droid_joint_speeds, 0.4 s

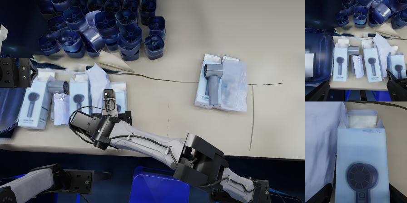R joints 71 133 110 -51 29 61, 235 146 50, 52 6 -85, 11 -99 0, 86. L joints 13 77 99 -84 6 10, 278 363 309, 47 2 -88, 3 -100 0, 92. Camera 53 -4 802, 31 2 -95, 5 -100 0

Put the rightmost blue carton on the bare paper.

[0.00, 0.00, 0.00, 0.00, 0.00, 0.00, 0.08, 0.00, 0.00, 0.00, 0.00, 0.00, 0.00, 0.00]
